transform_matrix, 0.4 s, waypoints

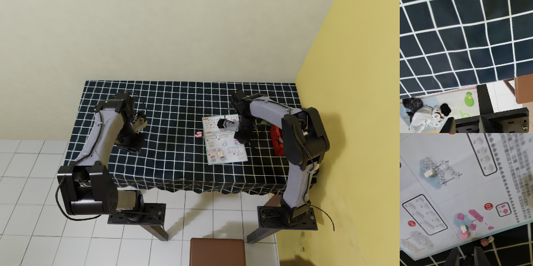R 313 -131 36, -2 -1 -100, 95 -31 -1, 16. L 201 293 137, -1 0 -100, -25 -97 0, 25. Camera -174 30 879, 52 2 -85, 3 -100 -1
right matrix: 0.314 0.949 -0.015 0.313 0.949 -0.314 -0.014 -0.131 -0.018 -0.010 -1.000 0.036; gripper: 0.016
left matrix: 0.967 -0.254 -0.009 0.201 -0.254 -0.967 0.003 0.293 -0.010 -0.001 -1.000 0.137; gripper: 0.025

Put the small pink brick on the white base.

right matrix: 0.314 0.950 -0.009 0.308 0.950 -0.314 -0.008 -0.133 -0.010 -0.007 -1.000 0.042; gripper: 0.018
left matrix: 0.967 -0.254 -0.009 0.201 -0.254 -0.967 0.002 0.293 -0.009 0.000 -1.000 0.137; gripper: 0.026
